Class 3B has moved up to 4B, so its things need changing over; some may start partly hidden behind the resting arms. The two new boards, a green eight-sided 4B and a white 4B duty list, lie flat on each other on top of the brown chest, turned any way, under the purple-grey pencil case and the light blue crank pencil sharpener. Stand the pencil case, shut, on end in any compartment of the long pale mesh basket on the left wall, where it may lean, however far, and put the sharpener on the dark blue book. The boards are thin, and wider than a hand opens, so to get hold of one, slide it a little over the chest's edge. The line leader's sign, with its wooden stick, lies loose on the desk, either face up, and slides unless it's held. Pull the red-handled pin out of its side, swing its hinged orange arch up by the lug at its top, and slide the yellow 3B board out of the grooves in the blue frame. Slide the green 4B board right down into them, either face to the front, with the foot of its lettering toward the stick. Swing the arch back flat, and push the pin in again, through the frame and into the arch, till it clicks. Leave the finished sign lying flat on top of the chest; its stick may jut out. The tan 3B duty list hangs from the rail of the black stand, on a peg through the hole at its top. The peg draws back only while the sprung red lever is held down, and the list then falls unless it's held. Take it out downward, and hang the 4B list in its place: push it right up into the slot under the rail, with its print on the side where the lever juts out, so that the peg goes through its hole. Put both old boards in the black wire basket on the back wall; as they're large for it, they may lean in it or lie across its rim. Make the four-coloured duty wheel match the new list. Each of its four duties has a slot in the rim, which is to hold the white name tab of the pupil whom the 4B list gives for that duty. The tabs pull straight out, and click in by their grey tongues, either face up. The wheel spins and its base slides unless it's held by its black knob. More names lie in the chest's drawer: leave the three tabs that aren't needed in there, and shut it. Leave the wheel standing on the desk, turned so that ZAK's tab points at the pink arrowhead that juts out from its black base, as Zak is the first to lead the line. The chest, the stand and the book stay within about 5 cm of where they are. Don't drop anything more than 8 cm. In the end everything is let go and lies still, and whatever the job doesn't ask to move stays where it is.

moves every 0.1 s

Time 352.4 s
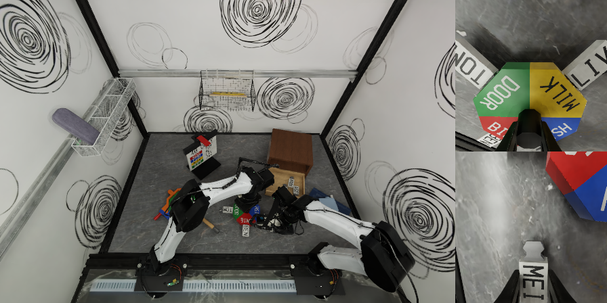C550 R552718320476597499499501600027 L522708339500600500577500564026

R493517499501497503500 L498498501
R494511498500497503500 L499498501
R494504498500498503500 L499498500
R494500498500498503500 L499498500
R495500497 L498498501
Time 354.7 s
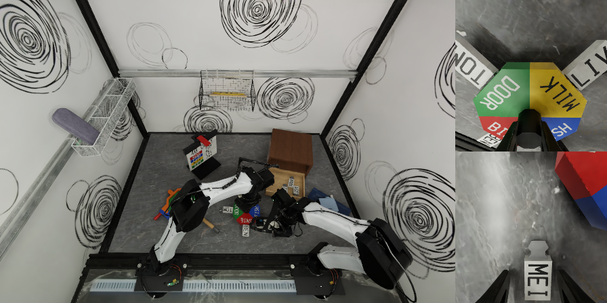C550 R551719320473596498496500600050 L522708339500600500577500563026

R503454490502481523500 L498503500
R504459490500483533500 L499503500
R502466489497486537500 L499503501
R499480490493492539500 L499503500
R496490491492496540500 L498503500
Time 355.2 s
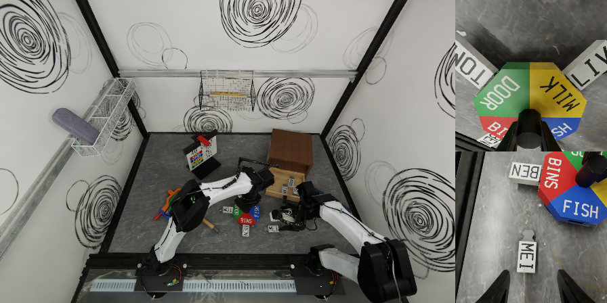C550 R555709322439579498491496599050 L522708339500600500577500563026

R498507491491501538500 L498503501
R501517494493506535500 L498503500
R499509498498505525500 L499503500
R496498502504502516500 L499503500
R494488506508499509500 L498503500
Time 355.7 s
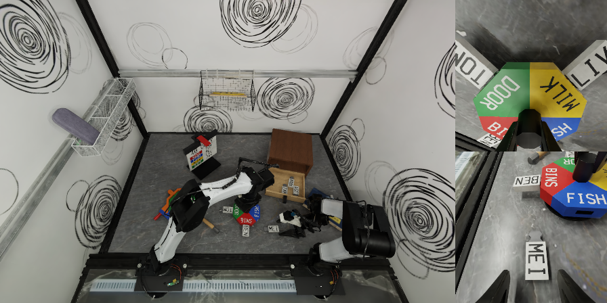C550 R557716320418557496498503600050 L522708339500600500577500563026

R495489503504500506500 L499503500
R496491500500500504500 L498503500
R497492498499501503500 L498503501
R498492498498501503500 L498503500
R498492498498501503500 L499503500
